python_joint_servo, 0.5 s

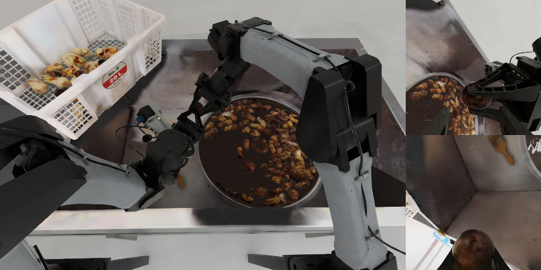R joints 25 141 123 -69 -38 45, 398 1 58, -22 57 -79, -37 -80 -47, 32. L joints -49 114 38 60 -31 -70, 365 20 71, 93 -27 -25, 7 -53 84, 57. Camera 56 -4 552, 47 -2 -88, -2 -100 1
right.servo_j([0.435, 2.465, 2.148, -1.205, -0.655, 0.780])
right.gripper.move(0.032)
left.servo_j([-0.850, 1.997, 0.658, 1.042, -0.548, -1.214])
left.gripper.move(0.057)

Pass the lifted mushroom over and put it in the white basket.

right.servo_j([0.435, 2.465, 2.150, -1.205, -0.655, 0.781])
right.gripper.move(0.030)
left.servo_j([-0.819, 2.068, 0.746, 1.026, -0.504, -1.184])
left.gripper.move(0.058)
